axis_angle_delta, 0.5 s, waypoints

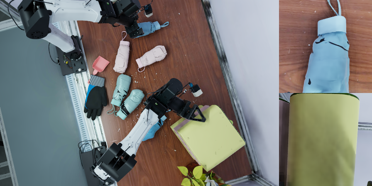R 484 -157 200, 69 -72 -11, 8 -7 99, 83. L 360 340 94, 53 4 -85, 7 -100 0, 82. Camera 269 -38 915, 1 6 -100, 97 -25 -1

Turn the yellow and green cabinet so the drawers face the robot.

right position: 1.0 -1.1 -0.8; rotation: -0.38 0.92 0.12 0.8; gripper: 8.3
left position: -0.9 0.1 0.0; rotation: 0.01 1.00 0.08 2.6; gripper: 8.2
